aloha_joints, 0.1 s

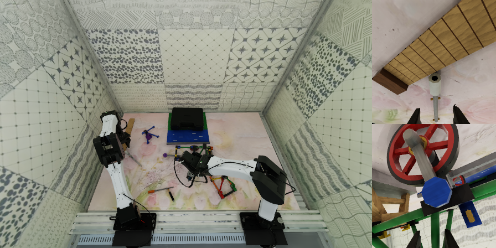R joints 60 105 70 -32 43 -98, 302 -17 105, 72 -11 -69, 40 87 28, 25. L joints 20 143 130 -93 1 -31, 393 447 52, -27 -11 -96, 76 -63 -14, 34. Camera -99 53 877, 64 0 -77, -1 -100 -1
[0.347, 2.494, 2.273, -1.623, 0.021, -0.546, 0.37, 1.050, 1.839, 1.228, -0.562, 0.758, -1.713, 0.27]

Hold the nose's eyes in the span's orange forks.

[0.338, 2.470, 2.175, -1.555, 0.019, -0.565, 0.33, 1.050, 1.839, 1.228, -0.562, 0.758, -1.713, 0.27]
